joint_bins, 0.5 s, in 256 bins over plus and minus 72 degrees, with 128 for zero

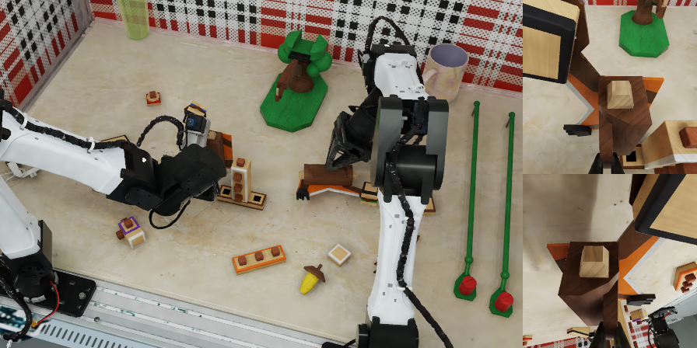R joints 11 127 108 -85 -29 87, 353 -151 91, -30 43 -85, -95 -23 21, 8. L joints -61 83 42 -10 -48 -44, 267 78 114, 86 -1 -52, 0 -100 2, 8. Camera -397 -216 952, 62 17 -77, 27 -96 0

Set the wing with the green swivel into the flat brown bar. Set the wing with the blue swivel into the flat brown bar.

128 128 128 128 128 128 0 125 135 129 131 126 125 0
